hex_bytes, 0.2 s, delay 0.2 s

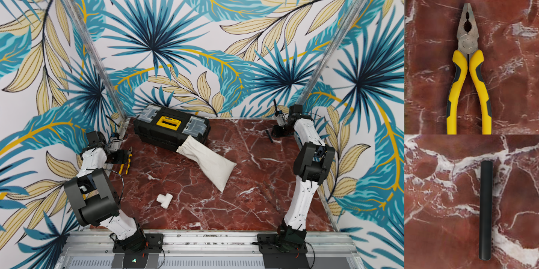R 442 776 637, -9 90 42, 99 2 17, 39. L -407 764 464, 0 88 48, 100 0 -1, 70. Camera 868, 1 78 63, 100 -2 0

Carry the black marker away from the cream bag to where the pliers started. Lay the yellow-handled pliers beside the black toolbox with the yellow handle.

8007FD80C7F87FE8029127FA8038058008008003C2
